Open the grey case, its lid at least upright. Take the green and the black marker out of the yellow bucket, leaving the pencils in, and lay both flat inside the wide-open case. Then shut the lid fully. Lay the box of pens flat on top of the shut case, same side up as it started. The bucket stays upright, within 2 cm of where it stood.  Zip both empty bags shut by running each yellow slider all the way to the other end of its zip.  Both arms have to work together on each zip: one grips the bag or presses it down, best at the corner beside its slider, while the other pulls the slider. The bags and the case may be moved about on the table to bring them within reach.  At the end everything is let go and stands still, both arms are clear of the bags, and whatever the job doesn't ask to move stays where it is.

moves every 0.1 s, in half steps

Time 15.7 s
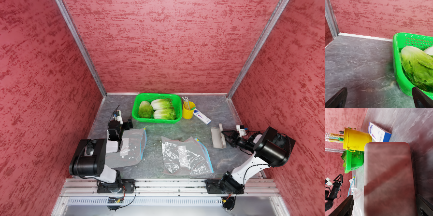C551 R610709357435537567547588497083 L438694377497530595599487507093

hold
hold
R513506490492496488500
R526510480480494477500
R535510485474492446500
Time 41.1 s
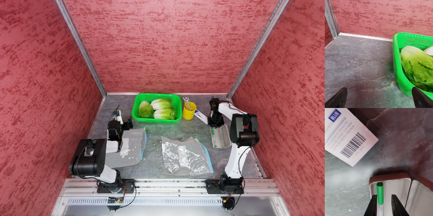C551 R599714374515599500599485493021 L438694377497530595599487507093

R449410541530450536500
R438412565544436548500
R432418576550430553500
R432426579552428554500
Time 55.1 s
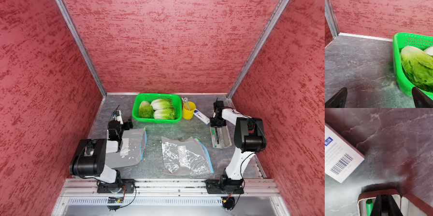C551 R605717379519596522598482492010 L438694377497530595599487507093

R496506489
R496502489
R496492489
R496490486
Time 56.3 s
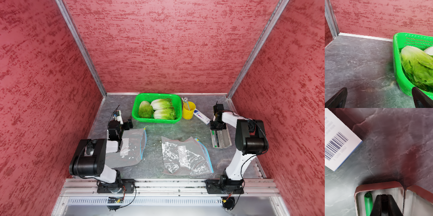C551 R604719374519596522598482492010 L438694377497530595599487507093

R495486503
R498490503
R497496500
hold
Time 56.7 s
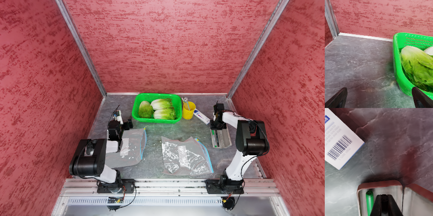C551 R604717374518596523598483492010 L438694377497530595599487507093

hold
hold
hold
R500498503501498498531
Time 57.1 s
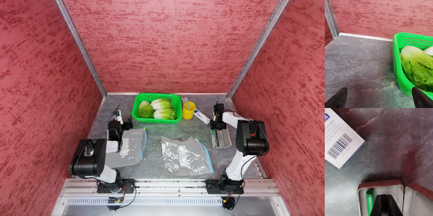C551 R604717374518596522598483492014 L438694377497530595599487507093

R500498503501500498531
R500498503501500498523
hold
hold
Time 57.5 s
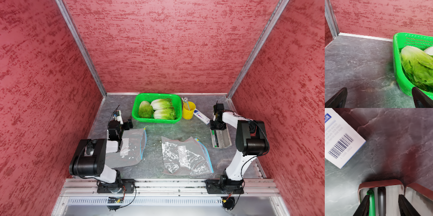C551 R604717374518596523598483493040 L438694377497530595599487507093

hold
R492472488495494506500
R481446472492490514500
R493416464504484537500
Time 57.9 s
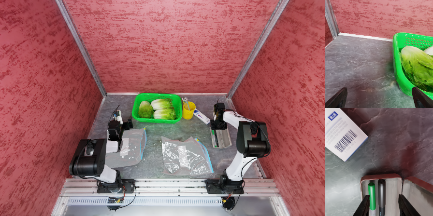C551 R602713372515596522599486495040 L438694377497530595599487507093

R510400462516480556500
R550422447524486560500
R571456434523490554500
R555512437516492541500
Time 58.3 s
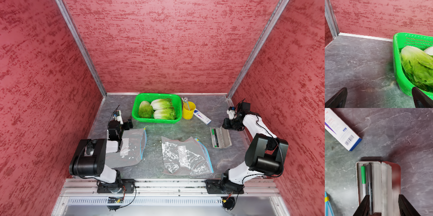C551 R615698365493593537599510491040 L438694377497530595599487507093

R540542453510496529500
R501564470503494518500
R479570481498494512500
R477552494498494509500
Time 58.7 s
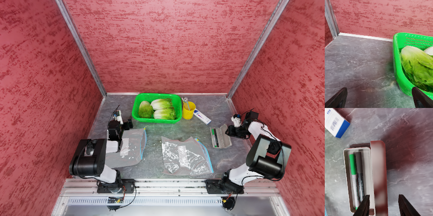C551 R618706357486592536598519490040 L438694377497530595599487507093

R485532503501494506500
R493518509502496504500
R492518504501498506500
R490520500498498506500
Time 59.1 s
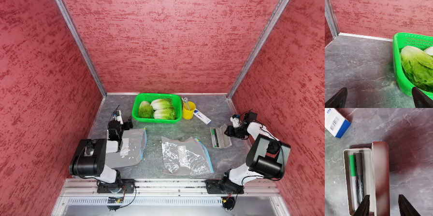C551 R618707358487592538598518491040 L438694377497530595599487507093

R491520498497498508500
R491518498497498508500
R493512499
R496504499
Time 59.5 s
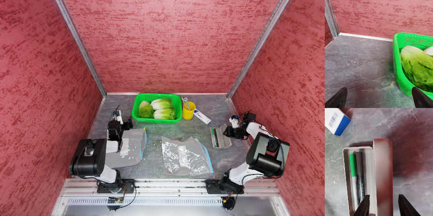C551 R616709358484592536597521491040 L438694377497530595599487507093

hold
hold
hold
hold
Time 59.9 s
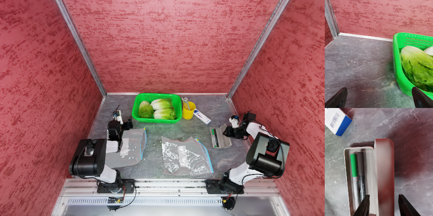C551 R616709358483592537597521492040 L438694377497530595599487507093

R501502498500500500460
R501502498500500500460
R501500498500500500483
R501500498498500499485
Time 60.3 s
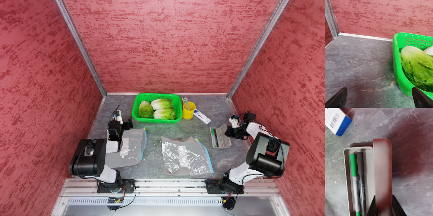C551 R616709358483591537597522492016 L438694377497530595599487507093

R501500498498500499485
R501500498498500499485
R502500497498502503490
R502500497498504506490
R510496497495510483490
R517492498493514461490
R514486498493516438490
R514482496493518423490
R508480496494520414490
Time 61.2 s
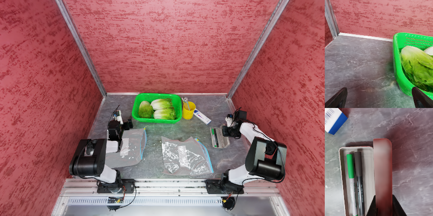C551 R613708359507594534600495491016 L438694377497530595599487507093

R507478495496520412490
R501480496498516416490
R497484495499514420490
R488496498499506438490
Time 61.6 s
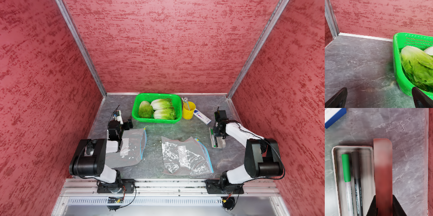C551 R607707359541586531591459494016 L438694377497530595599487507093

R480508499496500451490
R490504500498502470490
R498502499500502484490
R501500498499504494490
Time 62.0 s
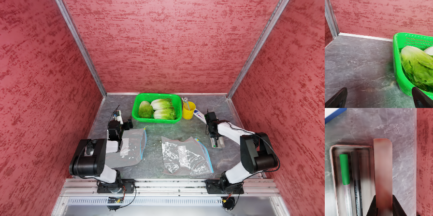C551 R605708359554579531583445495016 L438694377497530595599487507093

R501502498
hold
R501502498500502497540
R503500500500502497540
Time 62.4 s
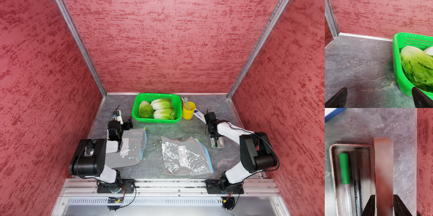C551 R605709359554579530583445495040 L438694377497530595599487507093

R502498501500502497540
R500492503504502498516
R501490506504502498510
R501490506
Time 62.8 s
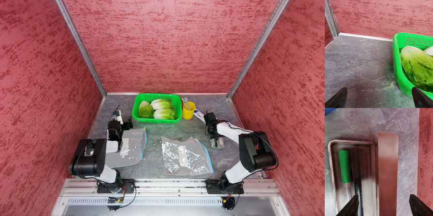C551 R605709358554579529583444496069 L438694377497530595599487507093

R502490507
R503490505
R502492504
R470504502508498512500
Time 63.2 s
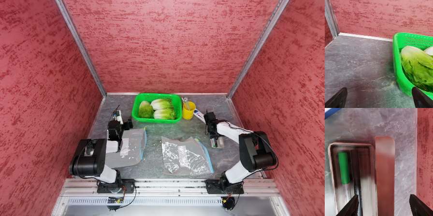C551 R605709359555578529583444495069 L438694377497530595599487507093

R438514501516498525500
R419518502519494541500
R419520502519492553500
R432516505517492559500
